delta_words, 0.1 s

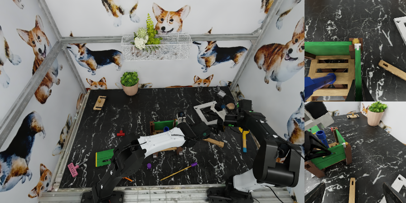R 282 706 466, -83 43 36, 39 0 92, 94. L 136 760 429, -7 73 68, 99 -1 11, 8. Camera 891, -1 76 64, 100 1 0

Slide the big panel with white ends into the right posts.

R right 0 tipaway 0 open 1 L right 2 down 16 away 1 tipaway 1 ccw 1 close 8
